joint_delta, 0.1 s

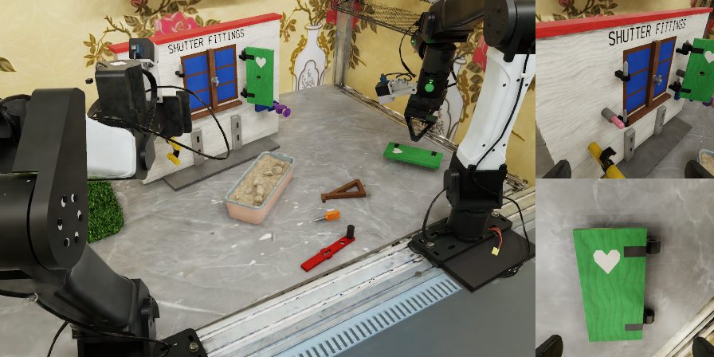R joints -27 89 62 -58 0 -61, 254 -428 92, 8 -4 -100, 57 -82 8, 87. L joints -26 64 29 28 6 0, 336 129 242, 85 -51 -13, -52 -86 1, 75. Camera -355 291 545, 73 -39 -56, -47 -88 0

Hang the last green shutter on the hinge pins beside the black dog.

R497507487494511497501 L500492501499500505499
